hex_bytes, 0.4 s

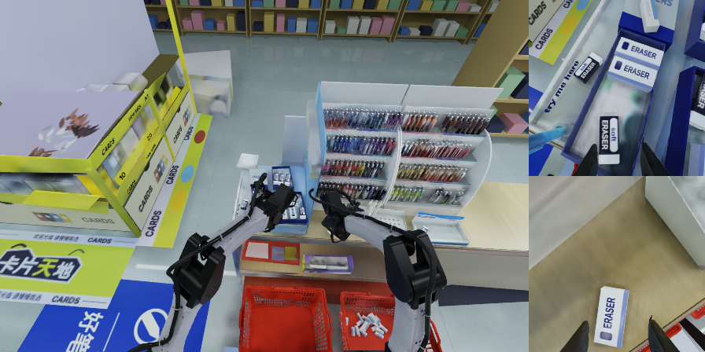R 282 853 510, 26 87 42, 74 11 -67, 45. L -8 784 540, -18 75 63, 94 -5 33, 32. Camera 892, 0 74 68, 100 0 0

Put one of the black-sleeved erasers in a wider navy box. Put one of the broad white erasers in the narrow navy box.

7FB8058007FF8047FF83480D7FB8058018057F9AB7
